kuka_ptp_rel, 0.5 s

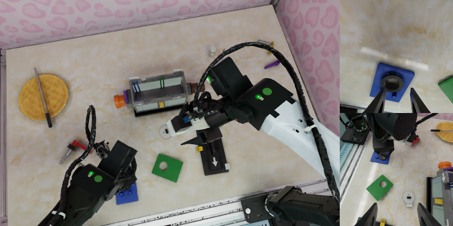R joints 26 90 76 -55 -45 -66, 255 -51 208, -10 75 -66, 99 15 2, 56. L joints -41 84 47 -49 0 -59, 179 147 53, 3 -3 -100, 31 -95 4, 34. Camera 156 3 767, 27 -6 -96, -21 -98 0

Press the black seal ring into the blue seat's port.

R: PTP_REL {A1 -1.70, A2 0.81, A3 0.62, A4 0.13, A5 0.75, A6 -0.28}
R: GRIP(56.0)
L: PTP_REL {A1 -0.11, A2 0.34, A3 0.20, A4 -0.13, A5 0.08, A6 -0.12}
L: GRIP(33.3)
